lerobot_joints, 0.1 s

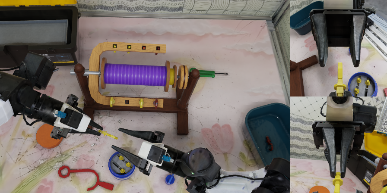R joints 51 86 14 84 -19 -13, 185 17 211, 33 93 18, 89 -37 26, 36. L joints -20 84 68 -65 63 97, 207 75 220, -24 -87 -42, -90 37 -24, 6. Camera -3 -11 843, 43 -4 -90, -1 -100 4
{"right_j1.pos": 51.3, "right_j2.pos": 86.4, "right_j3.pos": 14.2, "right_j4.pos": 83.7, "right_j5.pos": -18.9, "right_j6.pos": -12.6, "right_grip.pos": 41, "left_j1.pos": -20.1, "left_j2.pos": 84.2, "left_j3.pos": 67.7, "left_j4.pos": -64.7, "left_j5.pos": 62.8, "left_j6.pos": 96.7, "left_grip.pos": 7}

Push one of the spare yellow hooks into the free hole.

{"right_j1.pos": 52.1, "right_j2.pos": 88.9, "right_j3.pos": 16.8, "right_j4.pos": 82.3, "right_j5.pos": -18.1, "right_j6.pos": -12.6, "right_grip.pos": 41, "left_j1.pos": -20.1, "left_j2.pos": 84.2, "left_j3.pos": 67.7, "left_j4.pos": -64.7, "left_j5.pos": 62.8, "left_j6.pos": 96.7, "left_grip.pos": 0}
